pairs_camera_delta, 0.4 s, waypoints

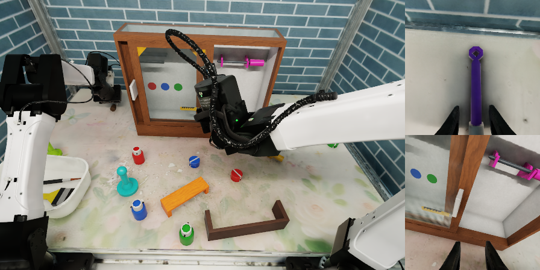R 41 -80 553, -2 -42 91, 96 -26 -10, 29. L -376 -151 884, -9 13 99, 99 -6 10, 38. Camera 522, 3 -74 -68

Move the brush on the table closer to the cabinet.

R: position x=+34 y=-11 z=-9 rotation rx=+5.0 ry=+11.1 rz=-20.1 grip=+5 | L: position x=+1 y=+5 z=+6 rotation rx=-0.7 ry=+0.5 rz=+0.7 grip=-1
